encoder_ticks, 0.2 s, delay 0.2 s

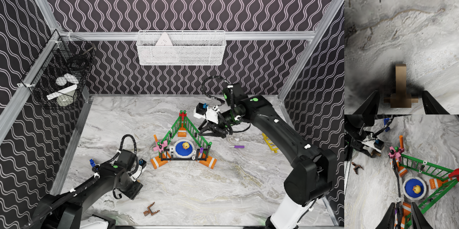R joints 23 100 95 -60 -41 -50, 328 -50 235, 4 73 -68, 99 -12 -6, 23. L joints -18 70 28 -38 4 15, 182 234 15, 15 -11 -98, -55 -83 1, 61. Camera -125 56 891, 63 1 -78, 0 -100 -1
2307,3191,3126,1364,1577,1475,23,1845,2849,2371,1614,2093,2218,61

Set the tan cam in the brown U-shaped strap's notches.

2307,3191,3126,1364,1577,1475,24,1840,2849,2369,1615,2088,2220,34
